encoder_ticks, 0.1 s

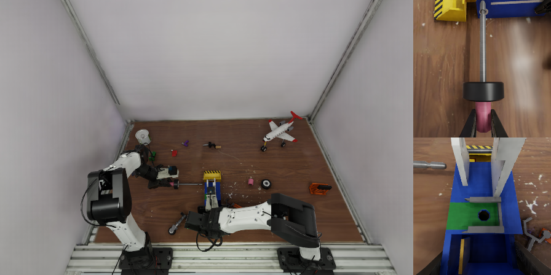R joints 77 114 69 -33 42 70, 190 44 30, 68 -1 -73, 2 -100 3, 72. L joints 6 101 63 -57 34 99, 292 247 59, -1 -56 -83, -100 0 1, 17. Camera -110 37 879, 64 3 -77, 1 -100 -4
2929,3342,2833,1670,2525,2850,72,2121,3193,2763,1399,2436,3171,17

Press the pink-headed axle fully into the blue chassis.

2931,3314,2850,1649,2543,2854,61,2121,3197,2765,1403,2434,3172,0
